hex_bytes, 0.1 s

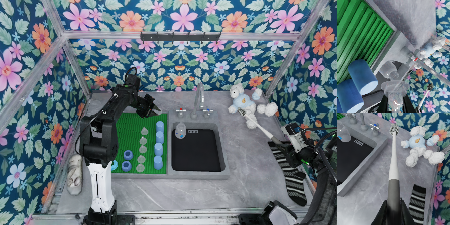R 437 613 348, -23 63 74, 87 -21 44, 19. L -45 695 573, 67 71 20, 51 -64 57, 18. Camera 856, 1 77 63, 100 -1 0

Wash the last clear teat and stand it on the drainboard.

800800800800800800FFF8597DB7E9832810728EFE
